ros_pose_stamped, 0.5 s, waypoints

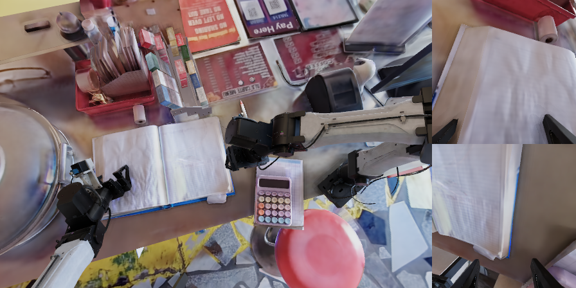R 240 -134 223, 14 35 -92, -36 -85 -38, 59. L 462 184 172, 62 -49 -62, -35 -87 33, 90. Camera 154 4 910, 24 -18 -95, -62 -79 -1
right_pose: {position: {x: 0.2403, y: -0.1341, z: 0.2230}, orientation: {x: -0.962, y: 0.193, z: -0.036, w: 0.190}}
right_gripper: {position: 0.0591}
left_pose: {position: {x: 0.4624, y: 0.1840, z: 0.1723}, orientation: {x: 0.894, y: -0.103, z: 0.370, w: 0.228}}
left_gripper: {position: 0.0896}

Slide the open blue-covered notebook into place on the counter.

right_pose: {position: {x: 0.2401, y: -0.1344, z: 0.2227}, orientation: {x: -0.961, y: 0.191, z: -0.037, w: 0.195}}
right_gripper: {position: 0.0600}
left_pose: {position: {x: 0.4282, y: 0.1727, z: 0.2123}, orientation: {x: 0.892, y: -0.109, z: 0.370, w: 0.237}}
left_gripper: {position: 0.0666}
